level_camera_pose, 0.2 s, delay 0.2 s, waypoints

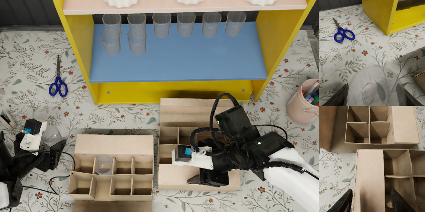R 81 766 215, -63 78 -1, 1 1 100, 57. L -310 839 326, 36 49 79, 91 1 -42, 72. Camera 869, 0 89 46, 100 0 0
R520691304437578499501501600057 L422710332536549579591501458072

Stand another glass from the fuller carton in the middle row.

R520691304437577500501501600057 L423710331536548580591500458073
